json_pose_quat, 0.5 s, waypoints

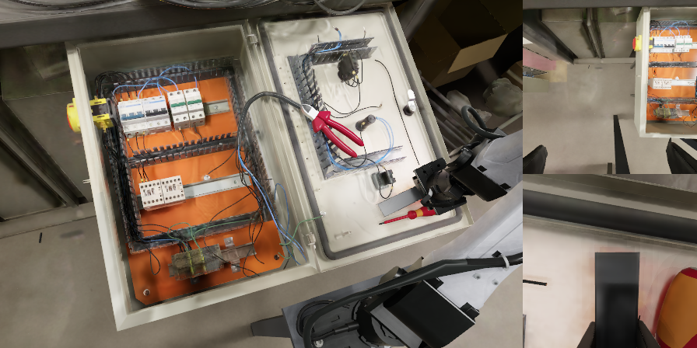R 192 -531 -150, 18 -27 -95, -98 -14 -15, 29. L 278 275 318, 47 1 -88, -2 -100 -2, 92. Camera 56 1 549, 34 -25 -91, -30 -94 15
{"right": {"position": [0.192, -0.531, -0.150], "rotation": [0.041, 0.739, -0.654, 0.159], "gripper": 0.029}, "left": {"position": [0.278, 0.275, 0.318], "rotation": [0.009, -0.970, 0.010, -0.245], "gripper": 0.092}}

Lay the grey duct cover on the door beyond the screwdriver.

{"right": {"position": [0.197, -0.533, -0.149], "rotation": [0.032, 0.739, -0.651, 0.167], "gripper": 0.014}, "left": {"position": [0.278, 0.275, 0.319], "rotation": [0.009, -0.969, 0.011, -0.245]}}
